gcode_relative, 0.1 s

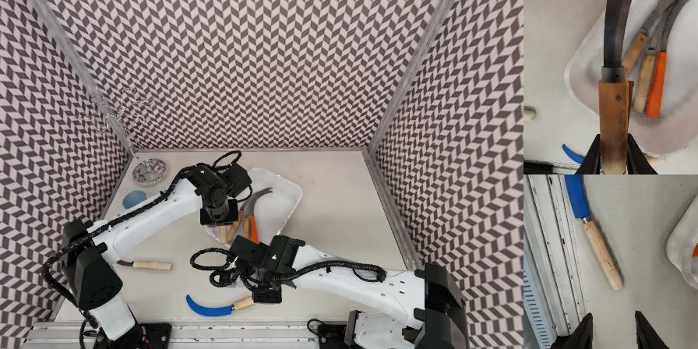R 109 -53 135, 3 14 -99, 100 -1 3, 36. L 288 71 166, 19 5 -98, 14 -99 -3, 23. Camera -41 -58 798, 63 1 -78, 0 -100 -1

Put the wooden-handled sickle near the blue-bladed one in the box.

T1 G91 G1 X-0.1 Y2.5 Z-6.9 A0.3 B-0.7 C2.1 S35.3
T2 G91 G1 X5.1 Y-2.9 Z-4.1 A0.1 B-0.2 C-1.3 S0.4
